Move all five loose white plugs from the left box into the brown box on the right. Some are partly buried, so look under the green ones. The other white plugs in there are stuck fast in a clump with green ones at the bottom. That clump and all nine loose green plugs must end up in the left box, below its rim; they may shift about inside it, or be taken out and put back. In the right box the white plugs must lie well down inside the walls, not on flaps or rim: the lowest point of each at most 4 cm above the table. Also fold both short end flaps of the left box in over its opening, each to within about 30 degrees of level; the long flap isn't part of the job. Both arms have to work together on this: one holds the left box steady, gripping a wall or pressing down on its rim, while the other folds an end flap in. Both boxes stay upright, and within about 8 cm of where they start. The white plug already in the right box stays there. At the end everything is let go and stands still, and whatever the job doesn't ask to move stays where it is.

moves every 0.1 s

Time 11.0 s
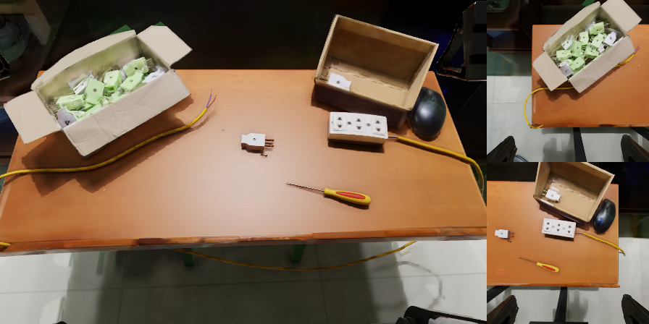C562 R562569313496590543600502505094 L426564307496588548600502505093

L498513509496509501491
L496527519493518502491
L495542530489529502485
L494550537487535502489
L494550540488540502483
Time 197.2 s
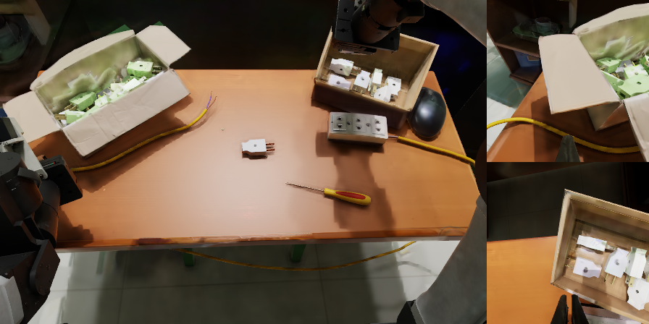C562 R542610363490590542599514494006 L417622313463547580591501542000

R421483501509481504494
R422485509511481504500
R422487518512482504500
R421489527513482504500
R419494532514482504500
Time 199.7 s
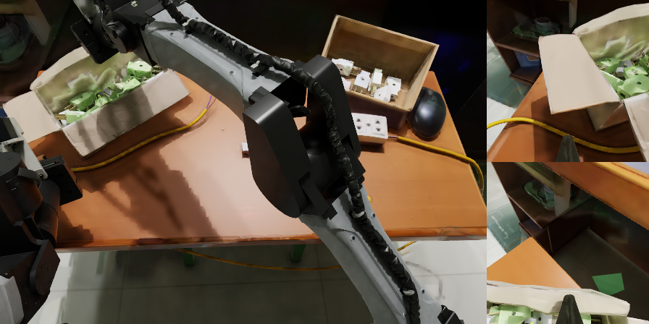C562 R433607368440558555568499574000 L417622313463547580591501542000

R502496503
R501496502
R501497501
hold
hold
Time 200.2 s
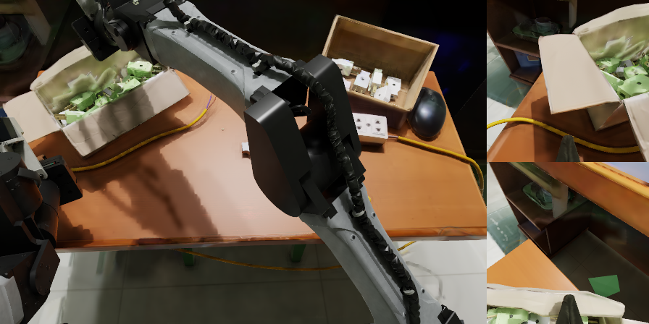C562 R433606369441557556568499573000 L417622313463547580591501542000

hold
R499511497 L498504506
R498521495500501499500 L495507512
R498526495 L492507518
R499522494 L492501522505501500500
R499511496 L492494524508502501500
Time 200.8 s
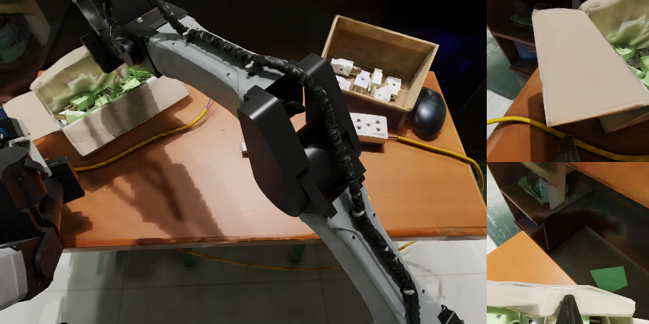C562 R434614369442559557569498572000 L415629315463552577590502543000

R500510493 L493492525509502502500
R502509491 L496490519507502502500
R503509489497499499500 L499488513507502502500
R503509489496499497500 L500487508506501502500
R503509489496499497500 L500491505504501502500
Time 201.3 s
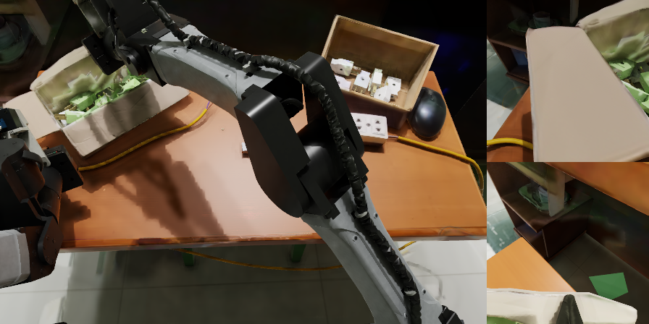C562 R433614371440553560569497572000 L414628320463548580591500542000

R503509489495499497500 L500494503503501502500
R503509489495499497500 L500495503
R503509489495500496500 L500496502
R503509490496500496500
R502509492496500497500
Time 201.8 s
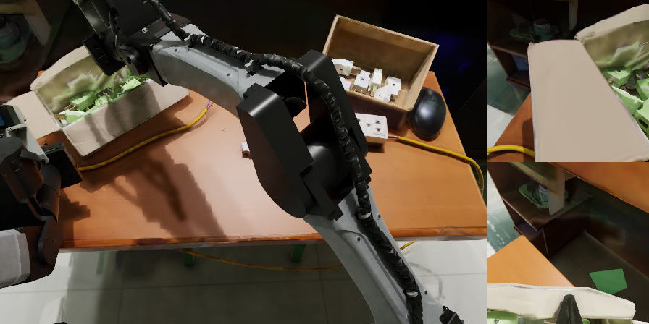C562 R434614370441554559570497572000 L413626321463545581591500541000

R501509493497499497500 L501502499
R500510495497499498500 L501503499
R500509496497499498500 L501502499
R500509496498499498500 L501502499
R500508496 L501502499
R500508497 L500501499
R500508497 L501502499
R500508497 L500502499
R500507497
R500508497
R500507497 L500502499
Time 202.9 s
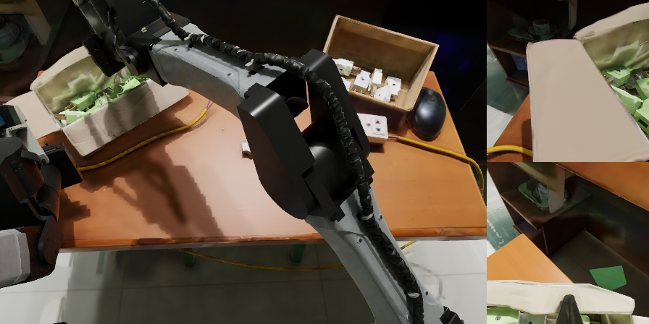C562 R434614369441555559570497572000 L414627321463545581591500541000

R500507498
R500507498
R499507498
R499507498
R500507498
R500507498
R500506498
R500506498
R500506498
R500506498
R500506498
R500506498
R500506498
R500506498 L500490500498500499500
R500506498 L500481500496500498500
R500506498 L500472501495500498500
R500506498 L499468503495500497500
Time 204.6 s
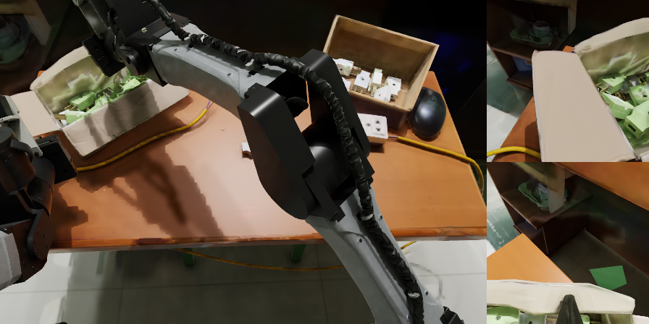C562 R434614369441555559570497572000 L414620322464546581591500541000

R500506498 L500476500492499496500
R500506498 L501480498490499496500
R500506498 L505480500491499496500
R500506498 L508479503492499496500
R500506498 L513481507493499496500
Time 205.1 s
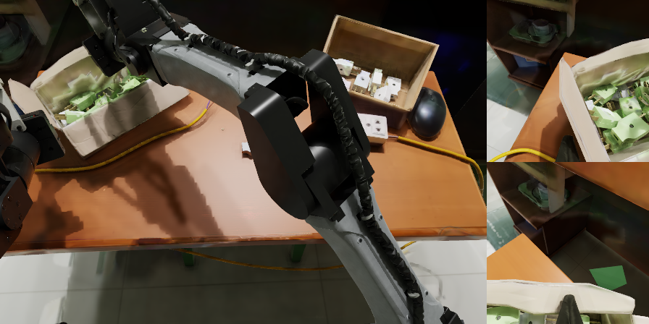C562 R434614369441555559570497572000 L414612323465553578591501541000

R500506498 L517483509493499496500
R500506498 L519489511493498497500
R500506498 L518495512492497497500
R500506498 L518503512491497496500
R500506498 L516507512492496496500
